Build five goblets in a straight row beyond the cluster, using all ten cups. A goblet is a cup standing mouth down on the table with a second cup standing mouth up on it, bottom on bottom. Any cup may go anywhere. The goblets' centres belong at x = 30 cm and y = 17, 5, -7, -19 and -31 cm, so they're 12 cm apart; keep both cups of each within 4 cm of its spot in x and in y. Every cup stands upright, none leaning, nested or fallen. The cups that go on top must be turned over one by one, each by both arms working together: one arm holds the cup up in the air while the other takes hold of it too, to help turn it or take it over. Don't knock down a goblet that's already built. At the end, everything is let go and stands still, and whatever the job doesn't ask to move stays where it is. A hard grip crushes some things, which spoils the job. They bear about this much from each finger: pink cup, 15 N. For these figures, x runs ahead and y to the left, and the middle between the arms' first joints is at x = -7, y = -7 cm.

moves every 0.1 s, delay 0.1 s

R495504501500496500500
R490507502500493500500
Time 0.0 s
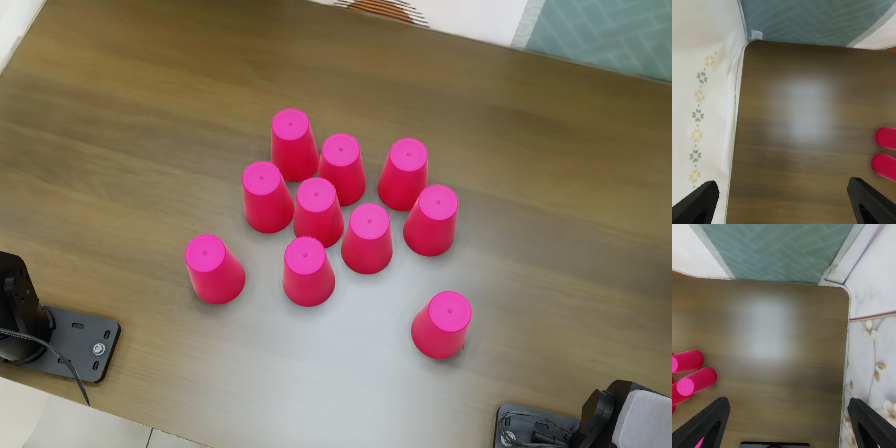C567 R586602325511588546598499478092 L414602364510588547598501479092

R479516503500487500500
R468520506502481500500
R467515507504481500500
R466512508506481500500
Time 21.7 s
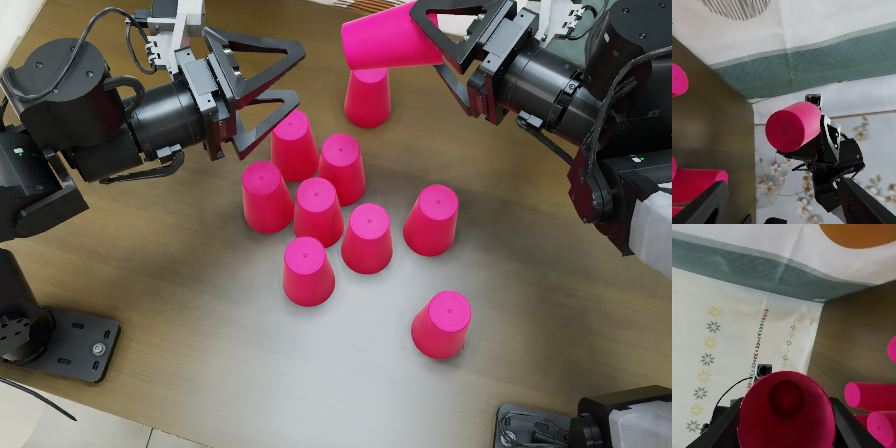C567 R515616349424512564527595514061 L488619338591506542512402487079

R490532506499492468500 L495527489513518524500
R492531506499493467500 L495518491515518522500
R494530506499494467500 L495512492516518521500
R496530507499494467500 L494513493516518521500
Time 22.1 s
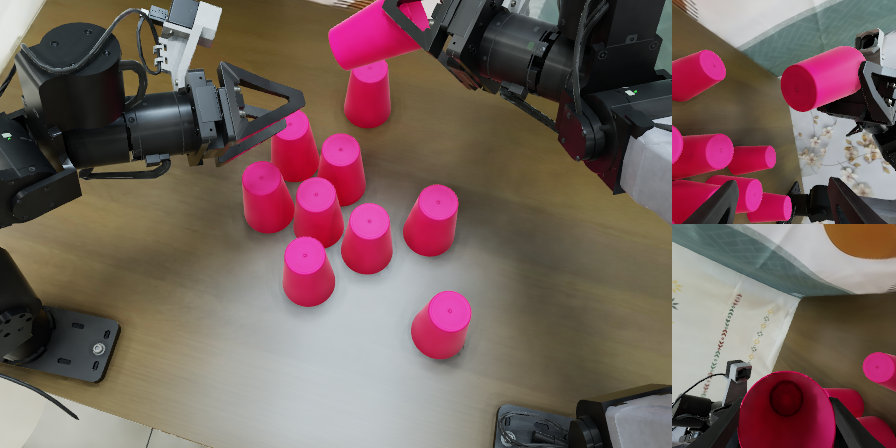C567 R511619355426531560553582523061 L485630336592526528534411470064

R497530506500494467500 L493517493515517522500
R498530506500494467500 L492521494514517523500
R499530505500494466500 L491523494513516523500
R499528505500494466500 L490524495513516523500
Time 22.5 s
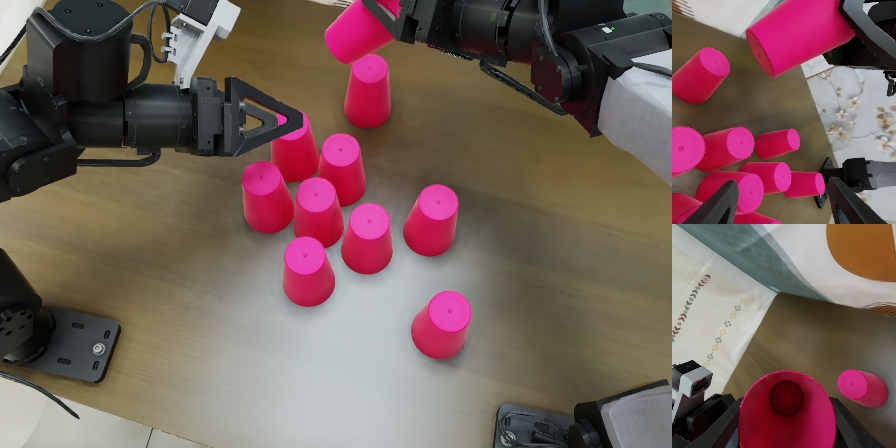C567 R508621361434546559572562531061 L484634334590540519544425450064

R500527505500494466500 L490523495513516523500
R501527505500494466500 L489522495513516523500
R502528505500495466500 L488521496513516523500
R503532503500495466500 L487521496514515523500
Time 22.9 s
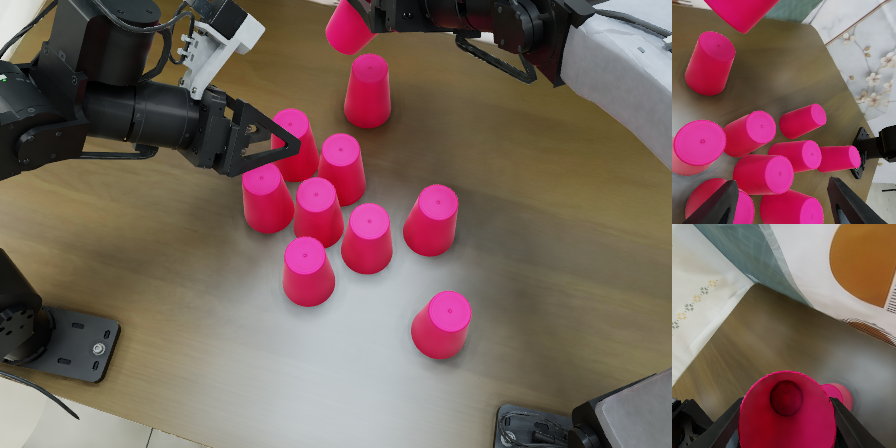C567 R505623367446559560584538538061 L482639333583555512547443433064

R505534501500495466500 L487522497514515523500
R507533498499495469500 L486522497514514524500
R509528496498496474500 L487521497513514523500
R510521494497497480500 L489516498510510518500
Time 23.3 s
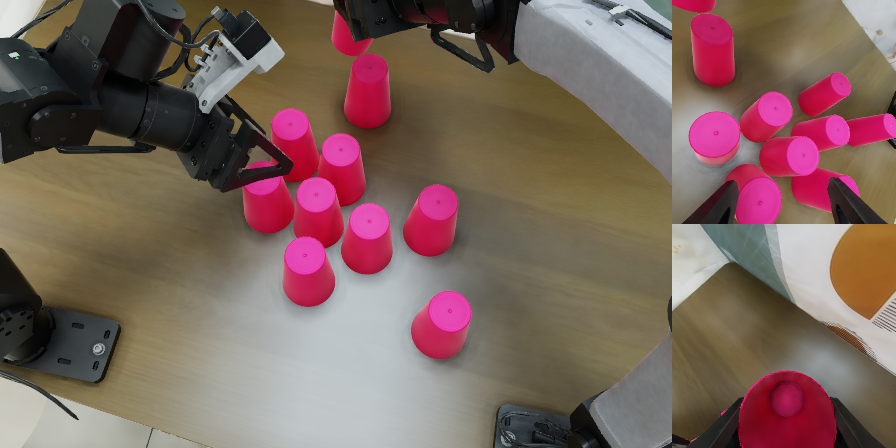C567 R503628370458567561589516543061 L480644332574567509546460421064

R510516492496498486500 L489514499509508517500
R508515491495499490500 L489513499509508517500
R506515489494499492500 L490512499509508517500
R505515489493499493500 L491509500506506513500
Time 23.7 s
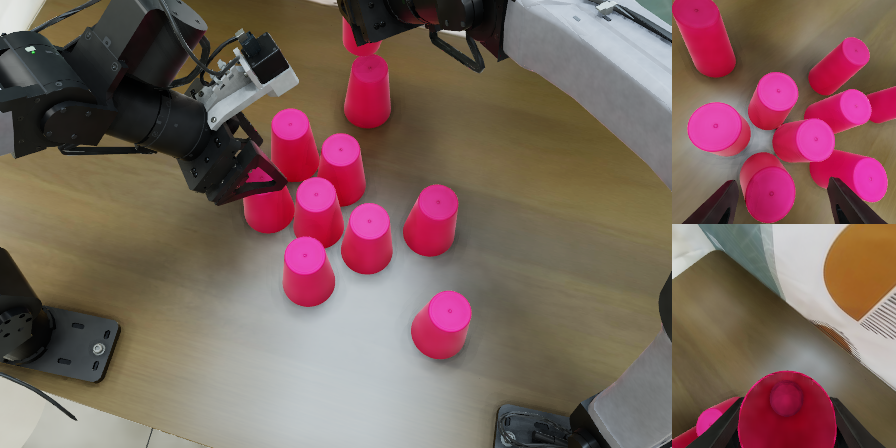C567 R504630371465569563589504545061 L479648331564576509540477411064

R505514489493499493500 L490509501508507515500
R504513490494499495500 L490509501510509518500
R504511492495499496500 L492507500509508518500
R503508494496500498500 L491506501507506516500
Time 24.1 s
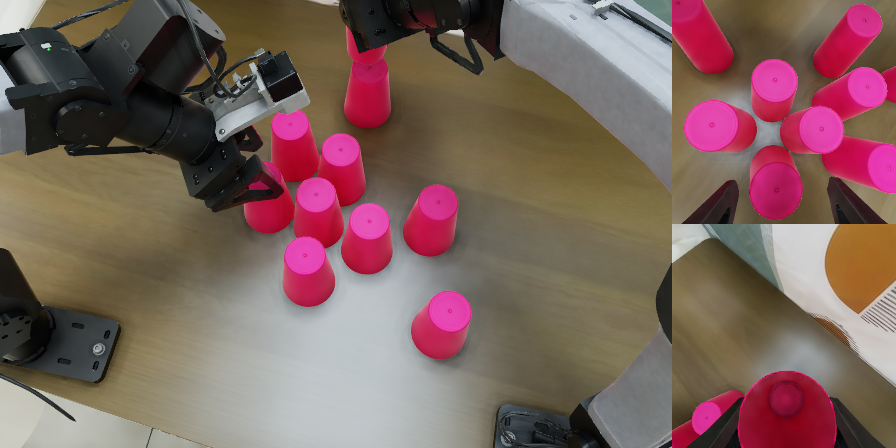C567 R505631370467573560589502545061 L478650331556582511534490406064

R502505496497500499500 L489505502504503512500
R501503498 L490505502502501509500
L491504501501500507500
L493503500500500505500
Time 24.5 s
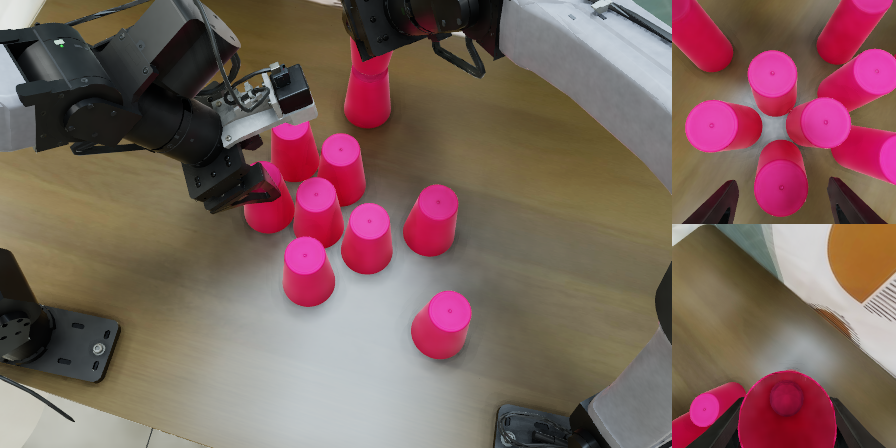C567 R506633368469575558589502546061 L477651331550585514530498405064

L494502500499499505500
L494502499499499505500
L495501499499499504500
L497501499
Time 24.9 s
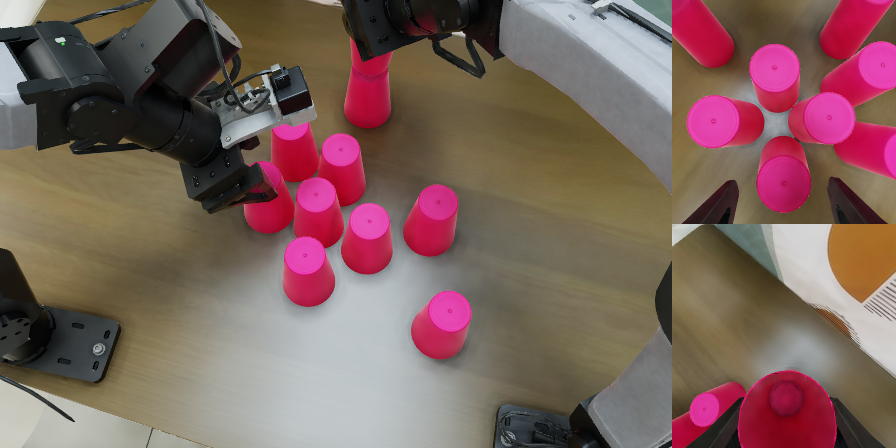C567 R506633368469575558589502546061 L476651331548586514530499405064

L498501500
hold
hold
hold
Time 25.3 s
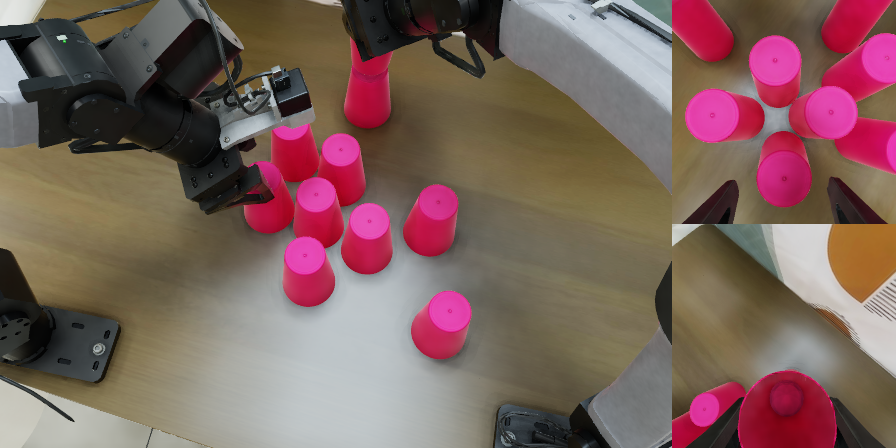C567 R506633368469575558589502546061 L476652331546588513530499405064

hold
R500502501 L502507501
R499505501500500499500 L504515501
R499510502498500499500 L505526501
R499515502497500498500 L504535501
R499513502 L502531500
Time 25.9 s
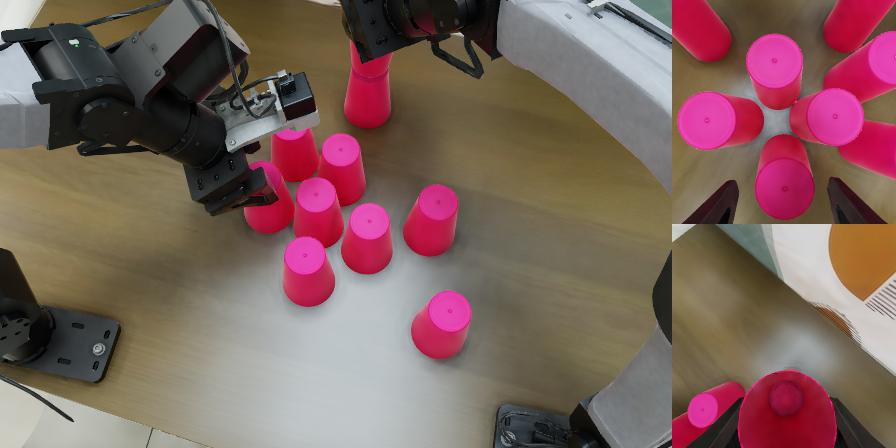C567 R505635369469576557589502545061 L476655331545588513530499405064

R499507502 L502520501
L504508502502500497500
L503505501501499497500
R499501501500500500531 L500507500
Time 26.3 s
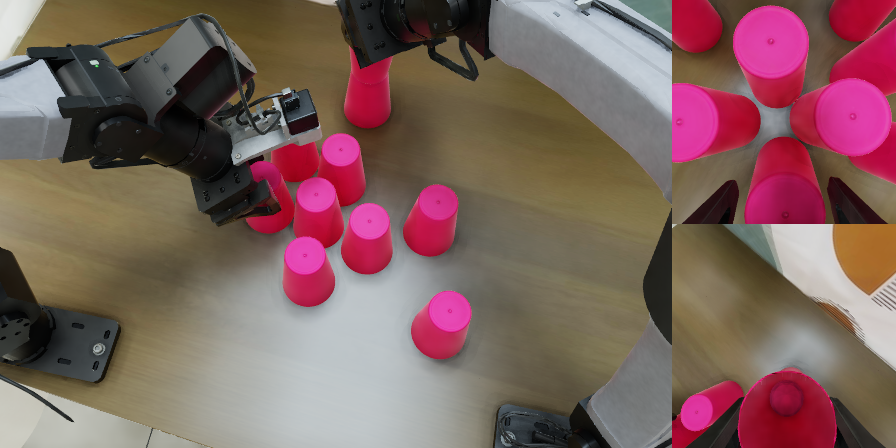C567 R505638369470578555589502545061 L477660331545588513530499404064

R499501500500500500531 L499508499
R499500500500500500516 L499508498
L499506498
L500503499
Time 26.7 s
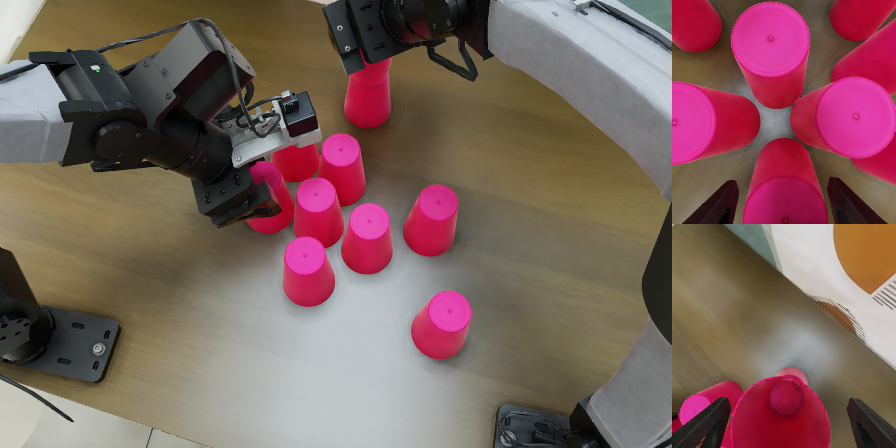C567 R505638369470578555589502545091 L477661331546588513530499404064

hold
R501495497
R503490493
R509481483499499499500 L499501500500500500483
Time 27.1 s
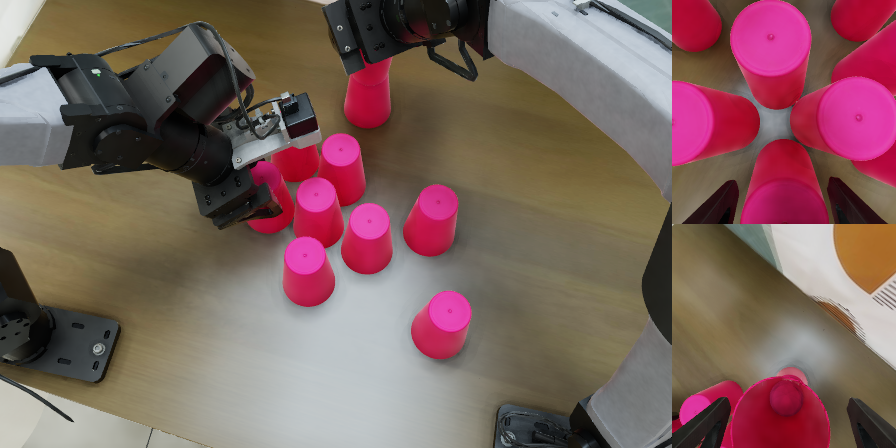C567 R505638369470578555589502545091 L477662331547587514530499405064

R514472472 L499500500500500500483
R516467468498499498500 L499500500500501500492
R519466460496497497500
R521476454492496494500
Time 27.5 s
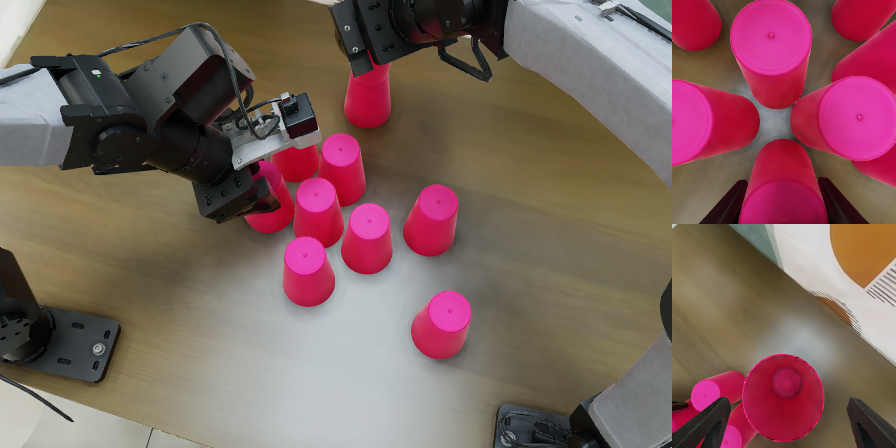C567 R507633364470579554589502546091 L477662331547587514530499405050

R523483448489494492500
R519487457491495493500
R519495456493496495500 L498495500
R518503453495496496500 L497490500
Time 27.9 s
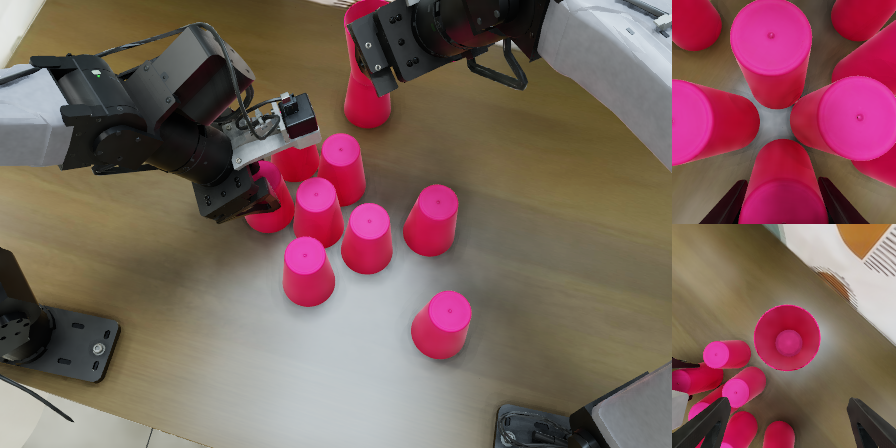C567 R512629354474584547588501548091 L477662331547587514530499405050

R520511447495496496500 L497486500
R517511454495497496500 L497485499
R516518460496498497472 L496476500
R515525463497499498472 L497467501
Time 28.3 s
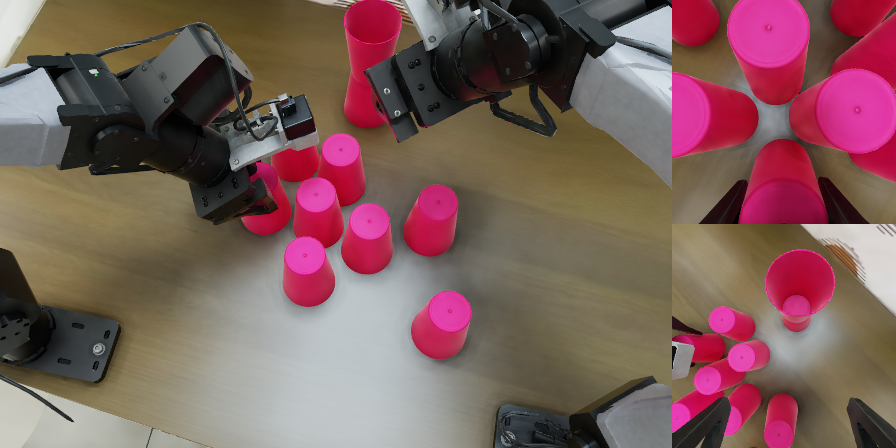C567 R516631343474586544587500550085 L476662330545588513530498405050

R516533460498499499486 L497459503
R511521471 L497464503
R508519477503500502500 L493461503501499499500
R507521479504500502500 L490457502500498500500
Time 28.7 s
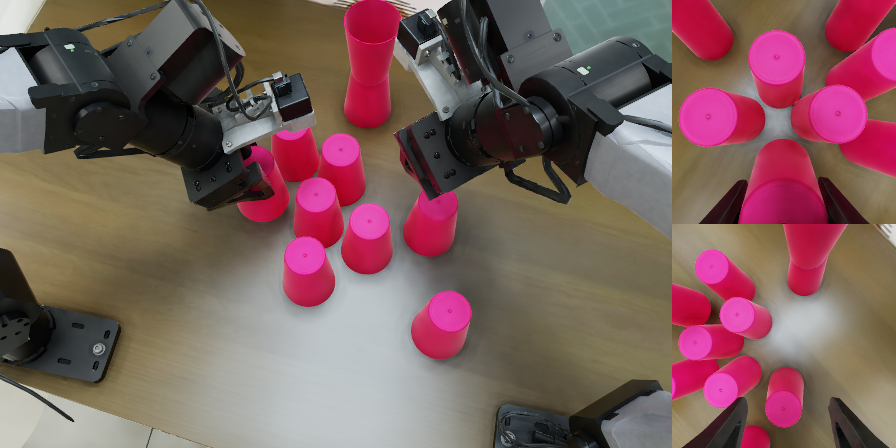C567 R520641332476589539586501551064 L476654331546587514530499405050

R508526477503501501500 L491452504
R507520483502501501500 L492454515501492499500
R505512492503502502500 L492461525500486500500
R504505497504502502500 L492473522499487500500
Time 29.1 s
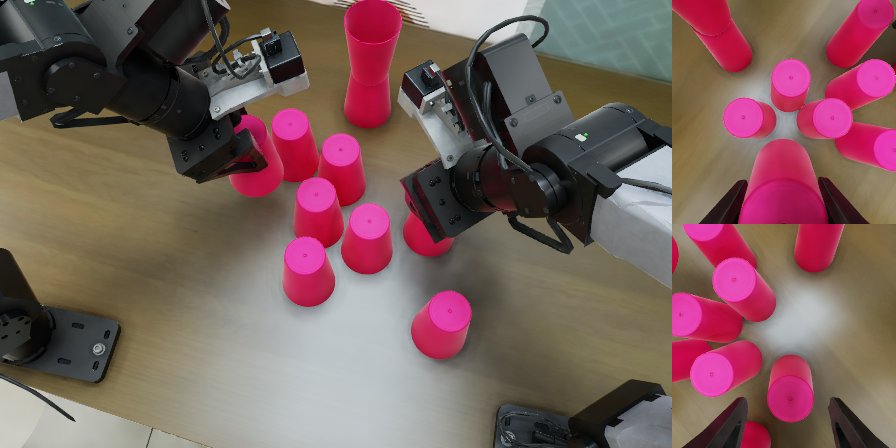C567 R521650325475589538585500553064 L475643334547587516533500406050

R504502497503502502500 L496484529499485501500
R504499497502502502500 L498494535499483501500
R504499497502502501500 L500495545499481500500
R504500496 L501491537501485499500
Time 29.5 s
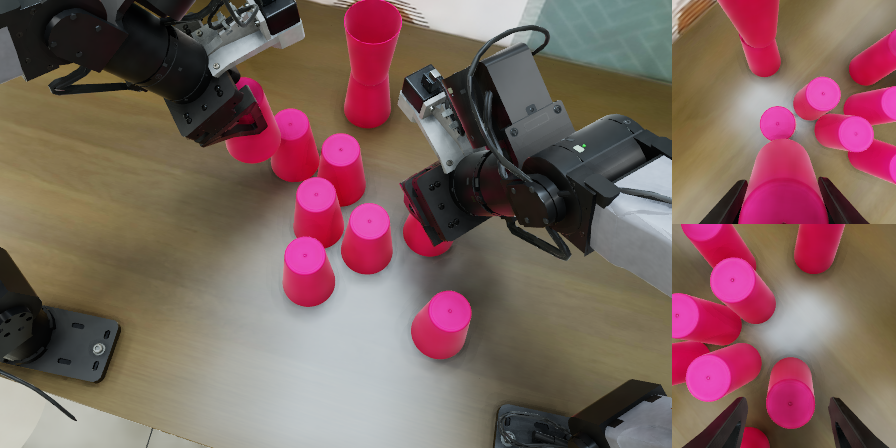C567 R521651325474588540585500553064 L474639343543587522546499411050

R504500496 L504488540503487497500
R504500496 L507488543504488496500
R503500498 L509489553504487496500
R502501499 L508490544504489497500
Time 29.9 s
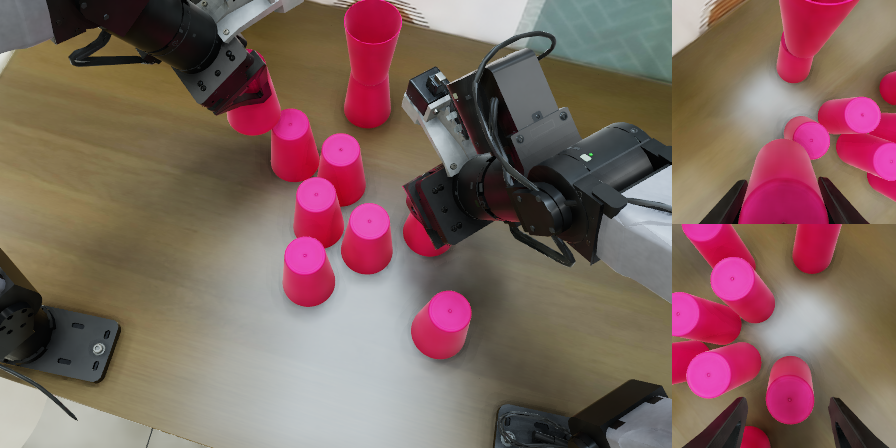C567 R522651324474587542585500552064 L474640353539588526557499418050

L508497541504493497500
L507504540504495497500
L507511545504496497500
L508517538504498496500
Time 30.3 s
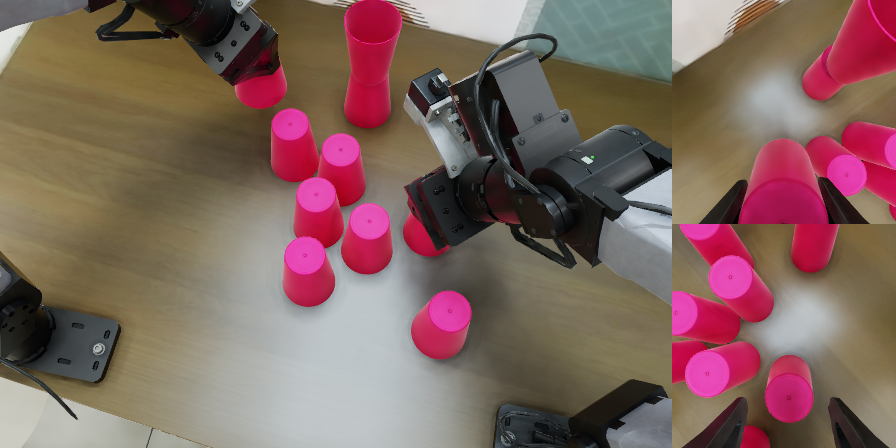C567 R522651324475587542586500552064 L475644364537589529563499422050

L509515530505500496500
L509513522505502496500
L507516516504502497500
L504515511502502498500
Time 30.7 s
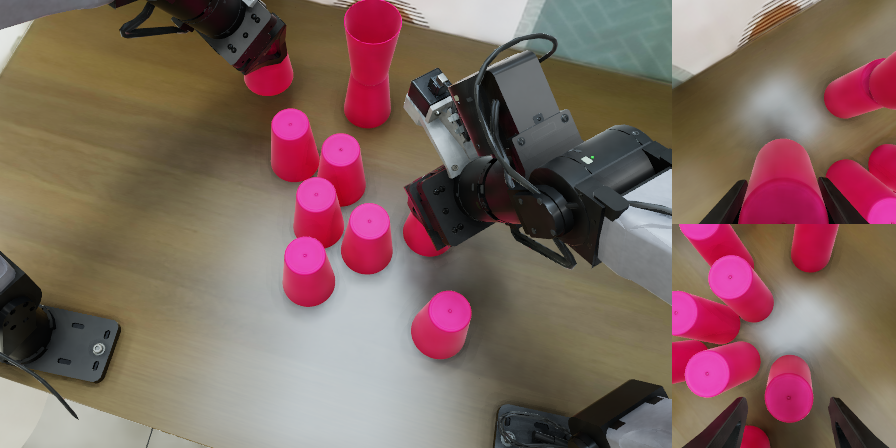C567 R522651324475587542586500552064 L477650372537587532565500424050

L503513508
L503510507
L503511506
L503512505
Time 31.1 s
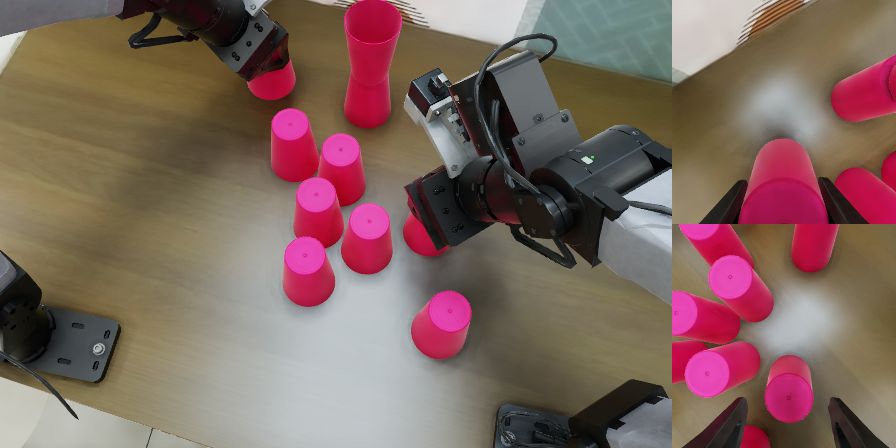C567 R522651324475587542586500552064 L477653373538587533565501424050

L503512504
L502510504
L502509504
L502508504
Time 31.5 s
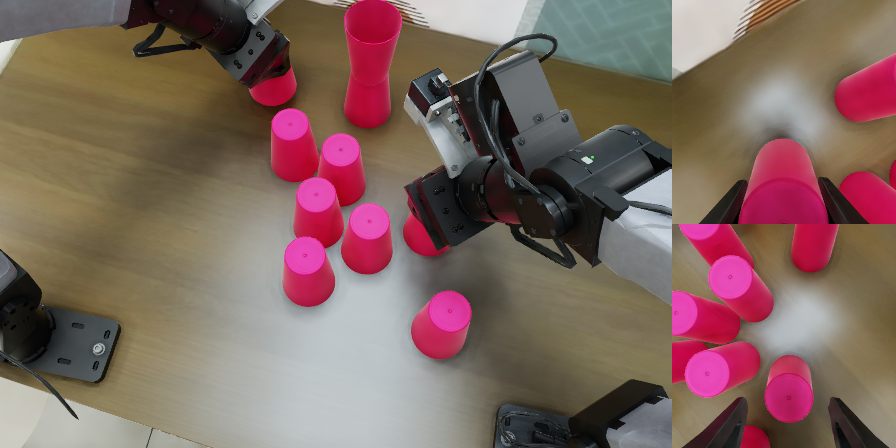C567 R522651324475587542586500552064 L477657373538587533564501424050

L502506504
L502505503
L502503503
L501503503
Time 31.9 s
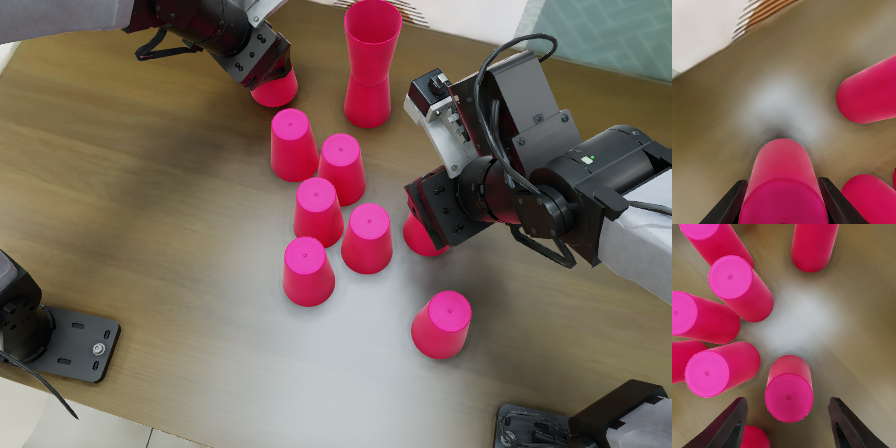C567 R522651324475587542586500552064 L477658373538586533564501424050

L501503502
L501503502
L501503502
L501502501
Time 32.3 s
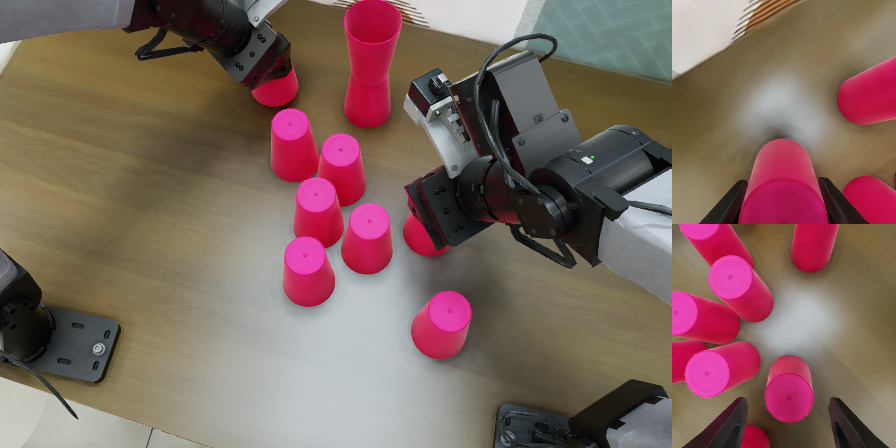C567 R522651324475587542586500552064 L477658374539586533564501423050

hold
hold
hold
hold
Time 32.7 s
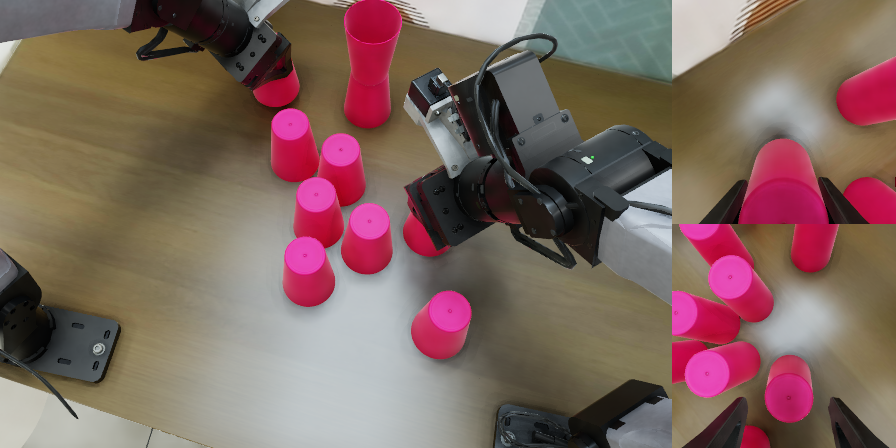C567 R522651324475587542586500552064 L478659374539586533564500423050

hold
R499510501 L499502500
R499519503 L499504500499499501500
R499530504 L499508499498499501500
R498536506 L499511499497499502500
R496527507 L499509499497499502500
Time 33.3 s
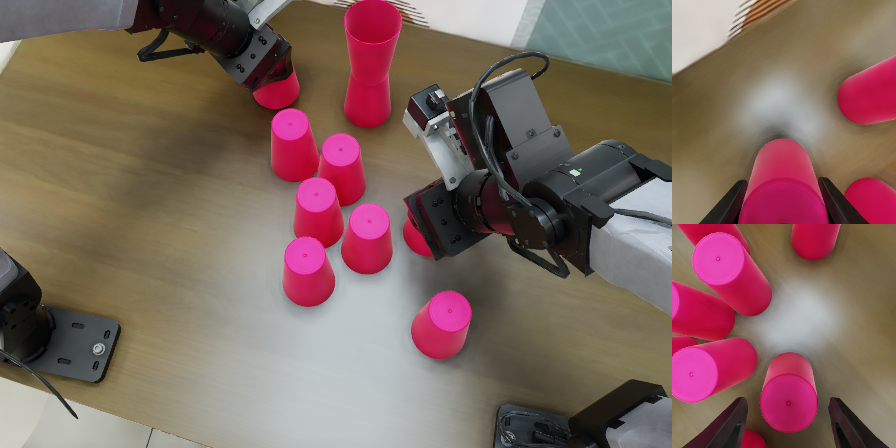C567 R523658323476588540586500552064 L477660374539587532563500423050

R495514508503500502500 L499506500
R494501510504500503500 L499502500
R495499508503500502500 L499502500
R497500505 L499502500499499501519
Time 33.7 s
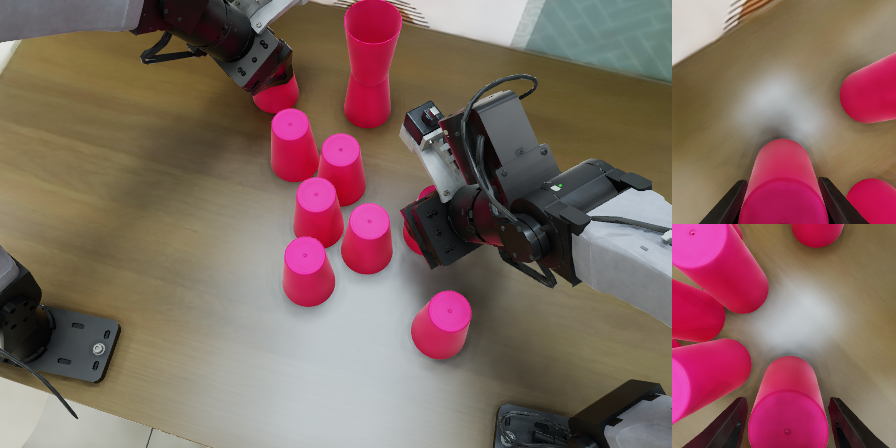C567 R522663324475588541586500551064 L477662374538587531563499423050

R498501503 L499502500499499501519
R499502503 L499501500499499501511
R499502502
R499502502
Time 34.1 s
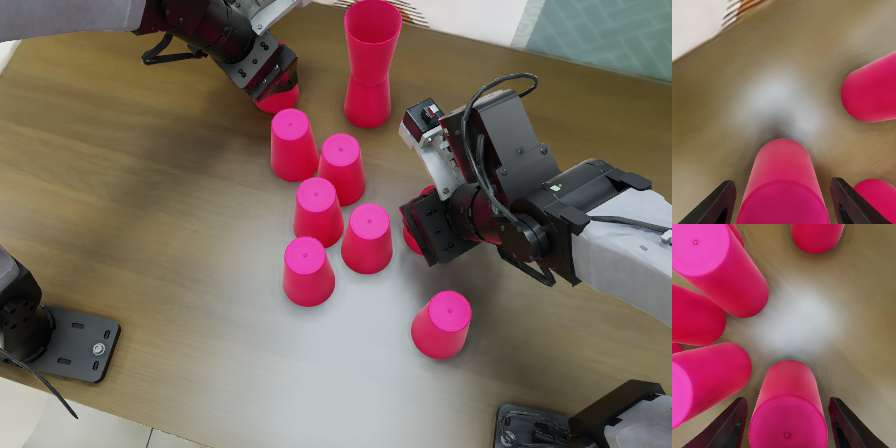C567 R522663325475587542586500551064 L477663374538588530563499423068

hold
L498493498
L496487497500499499500
R500500500500500500484 L494473493497498496500
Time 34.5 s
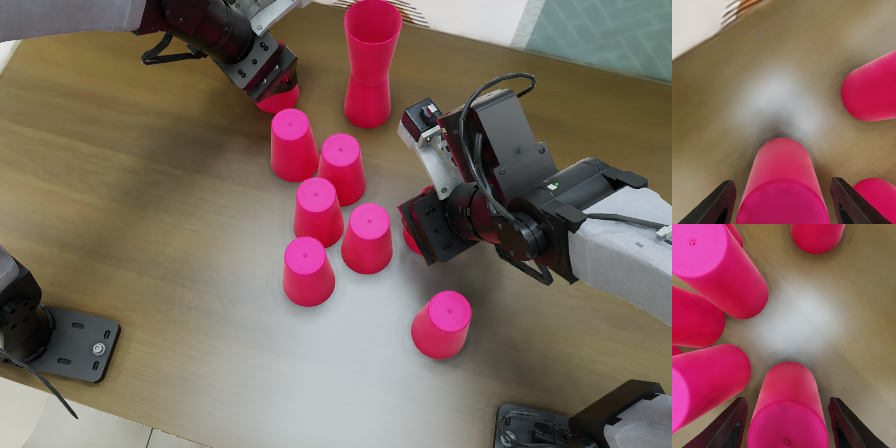C567 R522663325475587542586500551064 L477663373537588530563499423068

R500500500500500500484 L492459489496497491500
R500500500500500500491 L493450488496496489500
L496441486496496485500
L498441482494496484500
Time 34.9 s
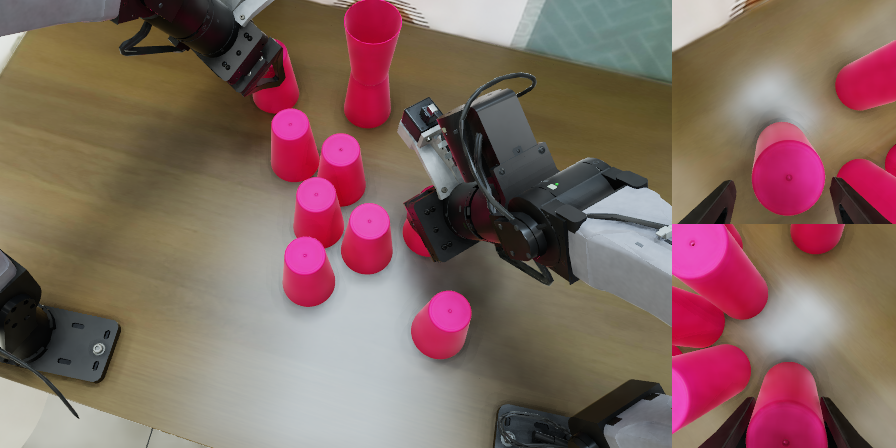C567 R522663325475587542586500551050 L474656371540588527566493425068

L497443478492495483500
L498456481493497487500
R501491500500500501500 L500457479491496484524
R502483500500501502500 L502457477489495480524
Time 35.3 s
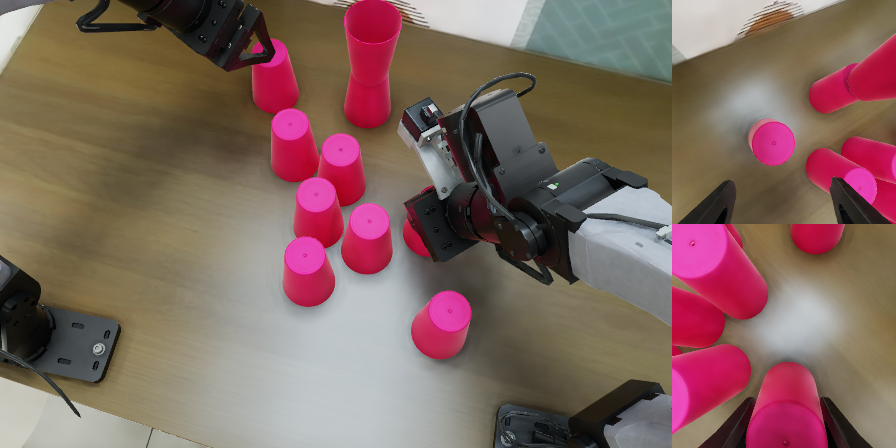C567 R522663325475587542586500551050 L472644368549584525568482429068

R503468501499503506500 L503461478488494478512
R502454501499504511500 L506465480489494478500
R499446501500504514500 L508475481489495480500
R496445498499505517500 L509483481489495481500
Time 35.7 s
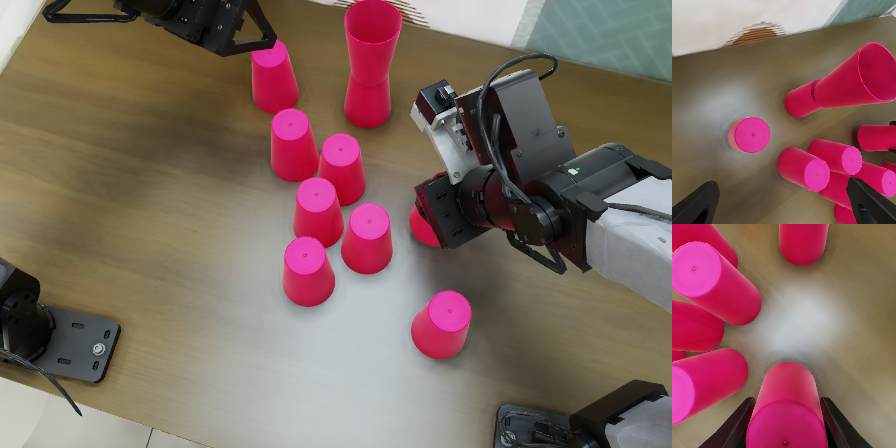C567 R524656327473586544588503548050 L472635364562576520568462437091

R494448495496505518500 L509485483489495480500
R493451494495506518500 L509481486492495480500
R489454494495507522500 L510476488492494477500
R486458494496508525500 L511474487491493474500
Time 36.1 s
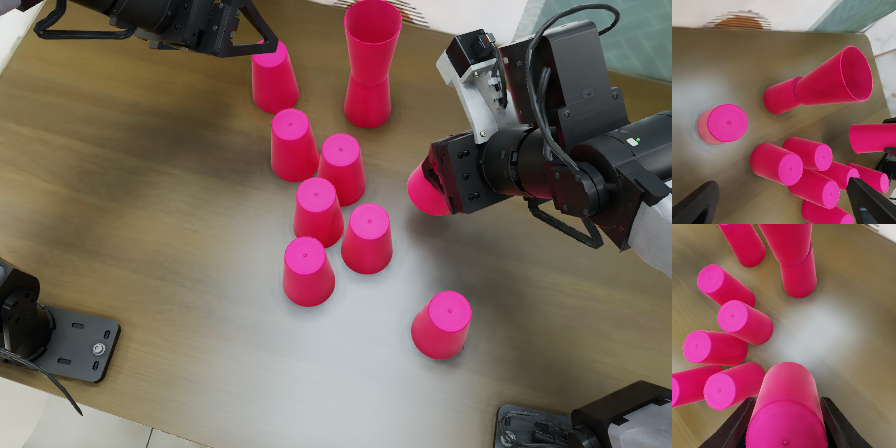C567 R524644329465581547589514542050 L473635360569571514566446447091

R483466495496510528500 L512473486490493472500
R479469497497510530500 L513472486490493471500
R476471501498511531500 L514470487490493471500
R476475503499511531500 L513468487490492471500
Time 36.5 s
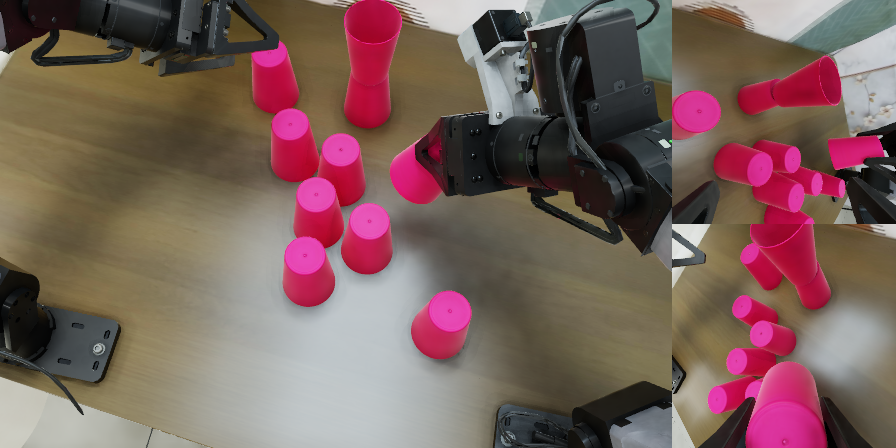C567 R521636329453574548588534532050 L475633356581558513558428462091

R477476505499511531500 L513466488491492470500
R477474506500511532500 L513465487491492470500
R476470507502511533500 L513464487491493470500
R475468507503511533500 L513463487492494470500
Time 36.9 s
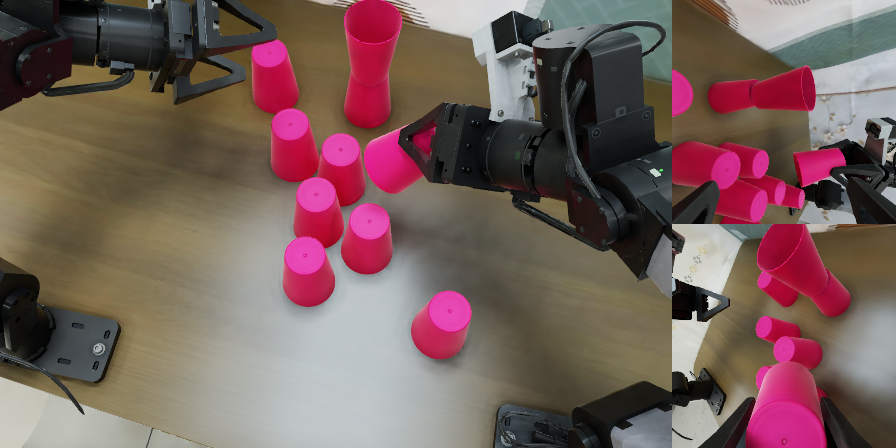C567 R516635331442562554579559517050 L477631353591538518541410483091

R474466506503511533500 L513463487493494469500
R474464506504510533500 L511463488493493469500
R476463507504511533500 L508464491495493472500
R478463508504513532500 L505463495497493474500
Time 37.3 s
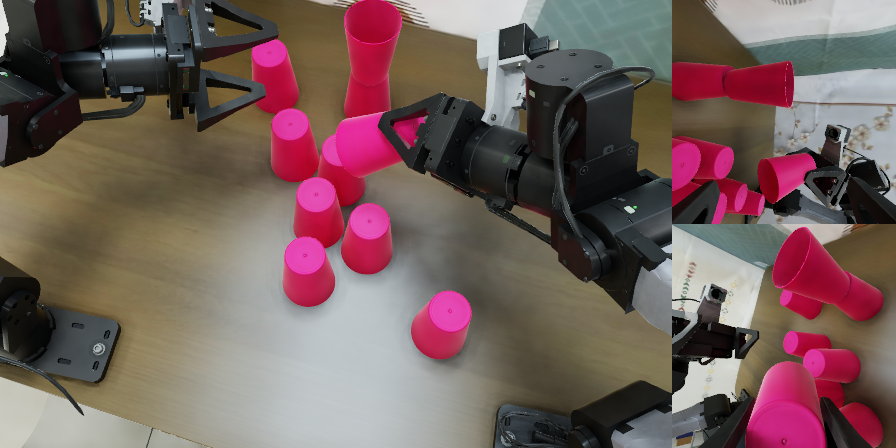C567 R510632333435547560562578507050 L480629349596520520521402501091

R480462509505514532500 L502465498501494480500
R483463510505514531500 L501472499503496486500
R488467510504511525500 L501479499504497491500
R491471510503510523500 L501485498504498494500
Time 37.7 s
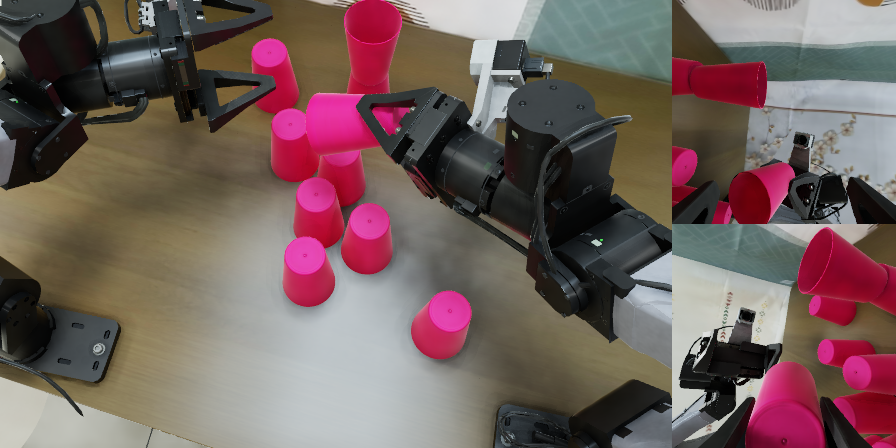C567 R504628334433530568541591501050 L481623349597507524506400506091

R492473508503509521500 L501489497504499496500
R491478505503509521500 L500491496504499496500
R492480503503507517500 L500492497504499497500
R493480504503509520500 L499494498503499498500
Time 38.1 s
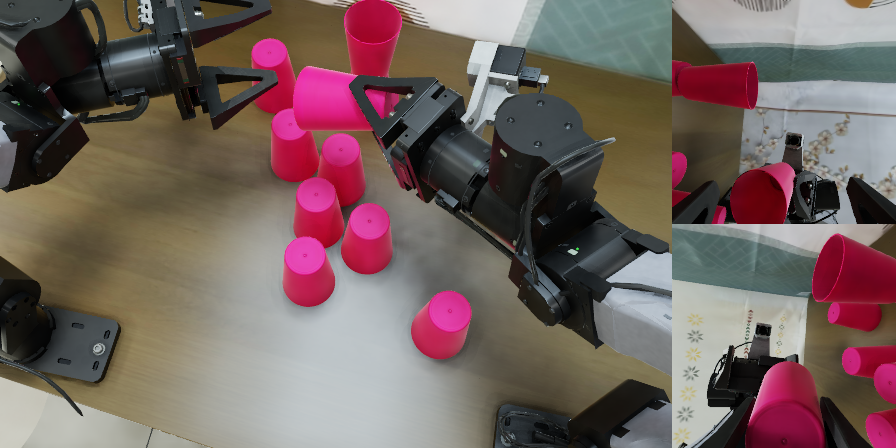C567 R502625336435519573526596498050 L481622349597504525503400505091

R494477504503511523500 L499493499502499498500
R495480503503509522500 L499495499
R498479503503508519500 L500497498
R500478503504506514500
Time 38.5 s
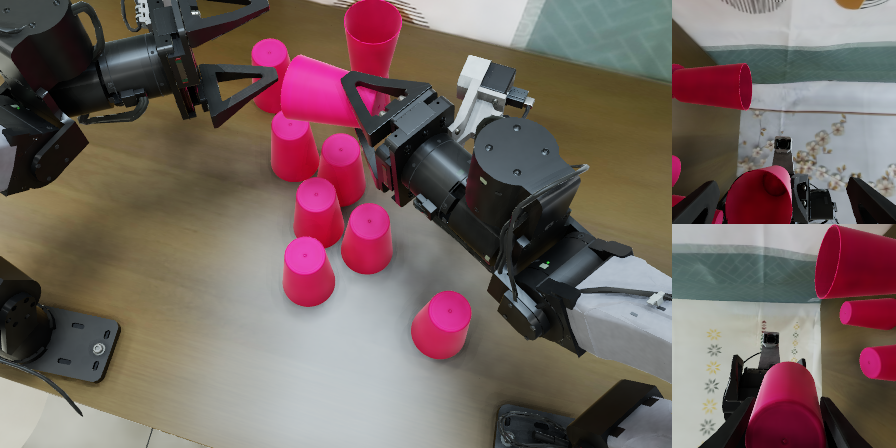C567 R500624337439511578512599496050 L481620349596501526501400503091

R499480500504504510500
R499485499503502507500
R498488498503501506500
R498490497502500505500
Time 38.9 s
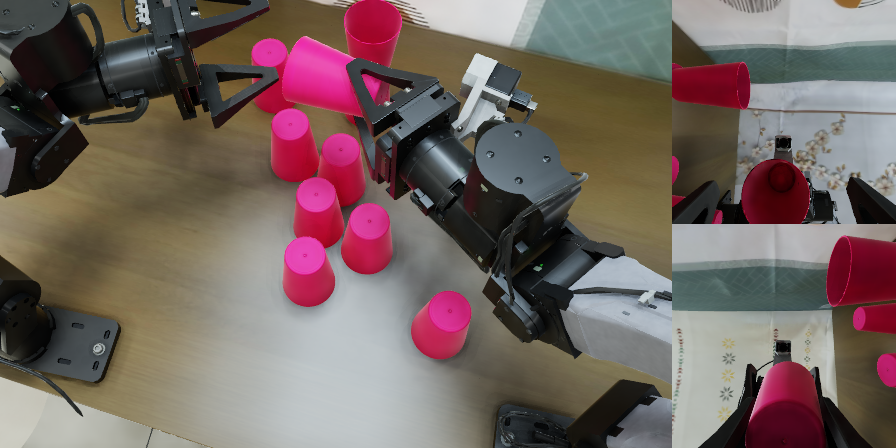C567 R500621338442505581504600497050 L481620348596501526500400502091

R498492497502500503500
R499496498
R499498499
hold
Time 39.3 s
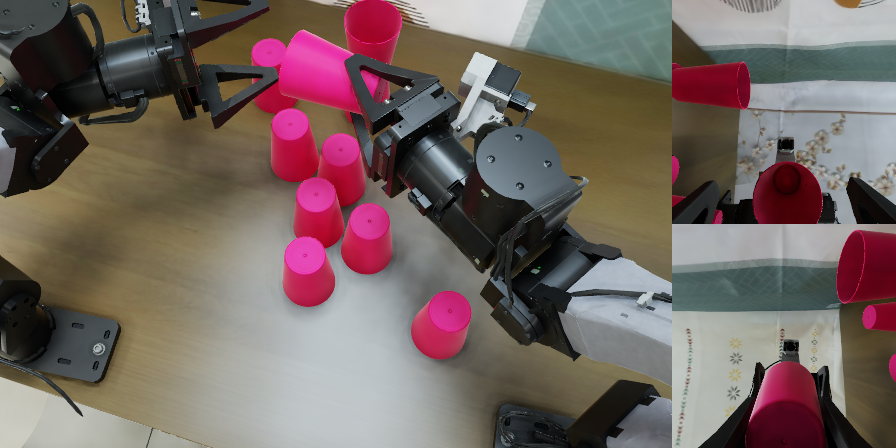C567 R500620338442502581501600499050 L481620348596501526500400502091

hold
hold
hold
L504498497
L509495493
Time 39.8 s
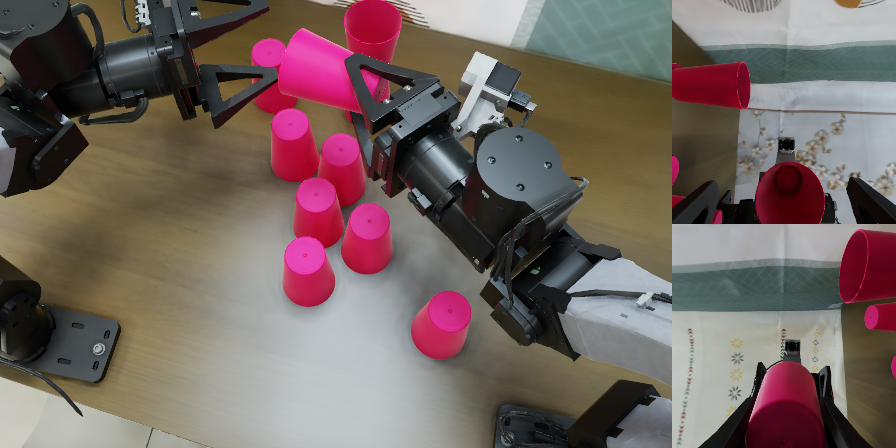C567 R499619338442501581501600500050 L481620348596501526500400502091

L518496486
L524498483
L522500488
L515500495499496502500
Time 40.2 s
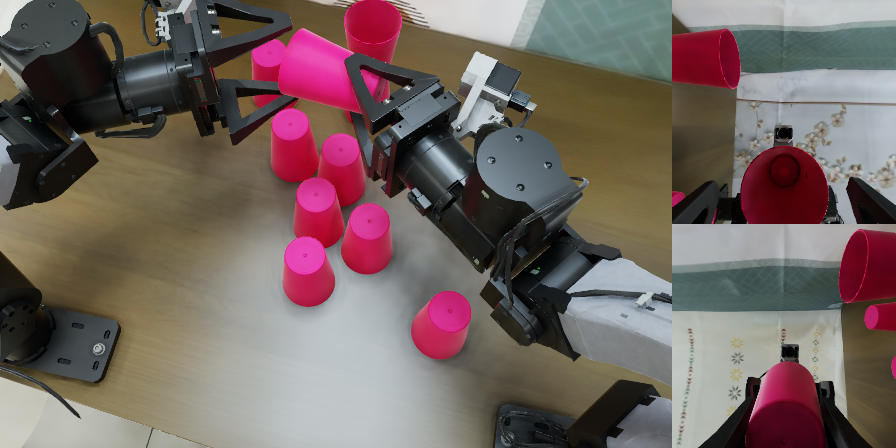C567 R499619338442501581501600500050 L487619341597500522500400502091

L507499505500495501500
L503498507500496501500
L501497507501497501500
L502497506
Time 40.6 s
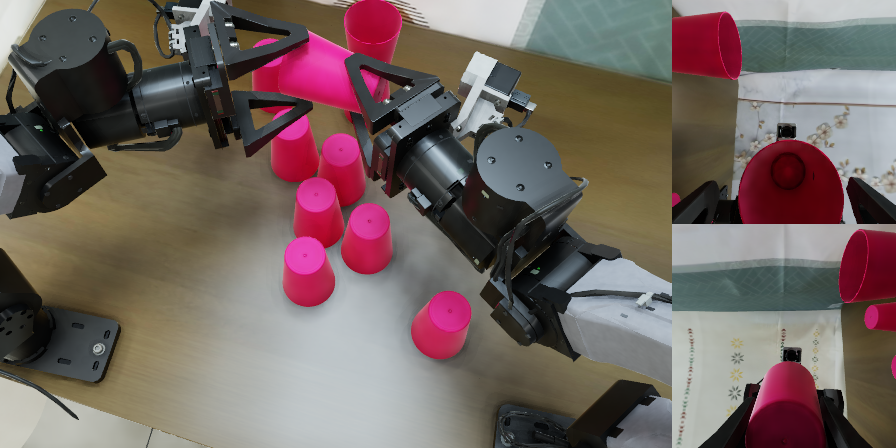C567 R499619338442501581501600500050 L490620340597502525501400503091

L502496505
L502496504
L502495504501500500468
L502495503502500500468
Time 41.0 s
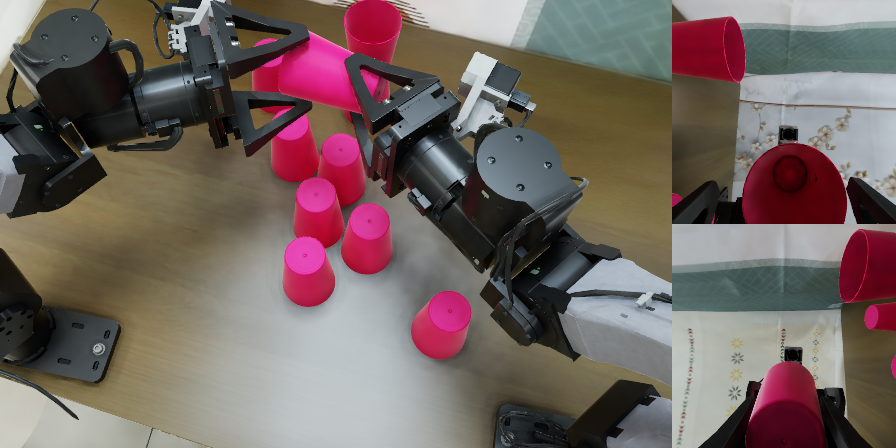C567 R499619338442501581501600500050 L490620340597503526502400503084

L502496502502500500483
hold
hold
hold
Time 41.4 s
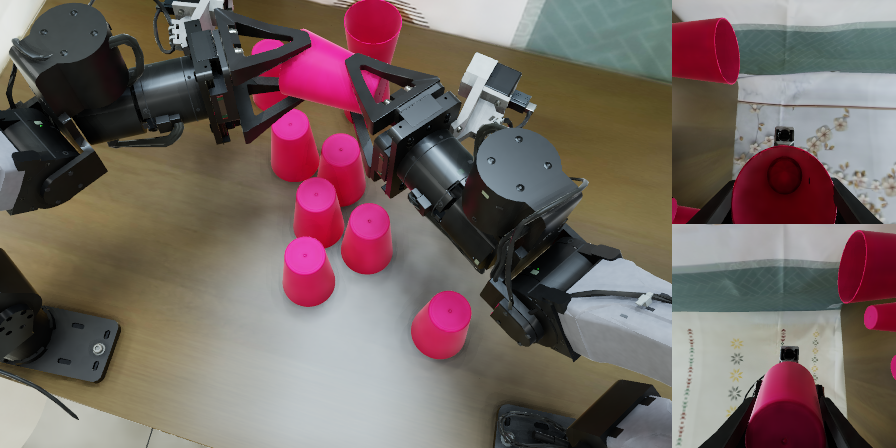C567 R500619338442501581501600499050 L490619341597502526501400503061

hold
hold
hold
hold
R500500500500499500540 L499500501
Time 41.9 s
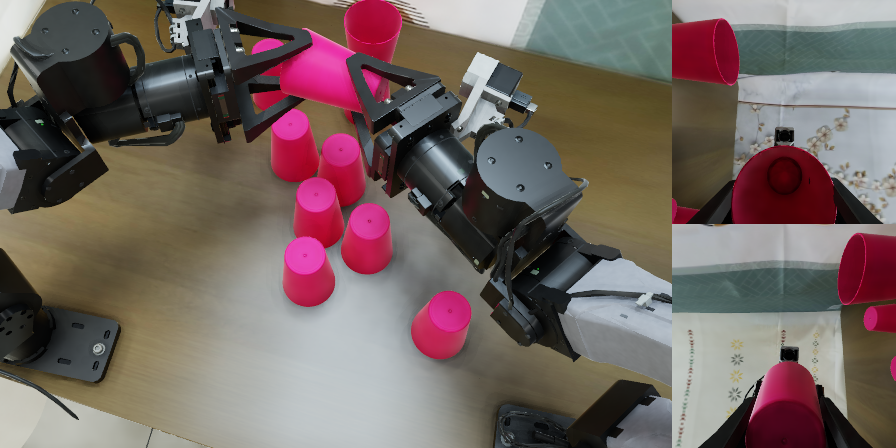C567 R500619338443501582501600499050 L490619341597502526502400503061

R500500500500499500540 L498500501
R503500498500499500524 L490500508501501502500
R507500496500499499500 L482500515502501505500
R518503490501496494500 L478501519506502512500
